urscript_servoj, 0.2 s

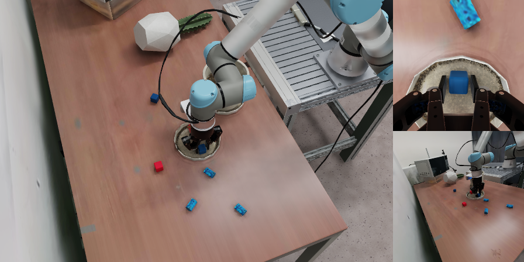R joints -1 -50 98 -137 -90 88, 641 120 21, 0 0 -100, 100 0 0, 39. Camera 895 734 1153, -19 -51 -84, -93 36 0
servoj([-0.0217, -0.8760, 1.7055, -2.3995, -1.5667, 1.5397])
rq_move(143)

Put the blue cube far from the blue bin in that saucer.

servoj([-0.0217, -0.9186, 1.6984, -2.3484, -1.5667, 1.5453])
rq_move(137)
